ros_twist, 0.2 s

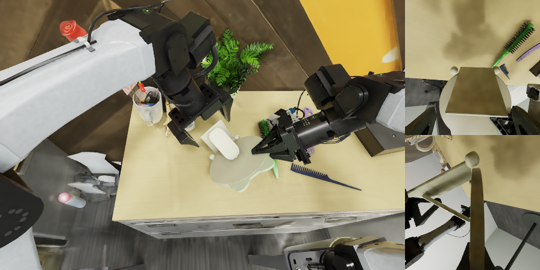R 231 -140 172, -7 80 -59, -46 -55 -70, 9. L 290 -41 179, -15 -47 -87, 51 -79 34, 89. Camera 50 9 556, 52 -7 -85, -7 -100 3

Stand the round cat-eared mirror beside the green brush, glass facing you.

right_twist: {linear: {x: 0.018, y: -0.003, z: 0.000}, angular: {x: 0.00, y: 0.31, z: -0.17}}
right_gripper: {position: 0.000}
left_twist: {linear: {x: 0.016, y: 0.064, z: 0.128}, angular: {x: -0.02, y: -0.01, z: 0.15}}
left_gripper: {position: 0.090}
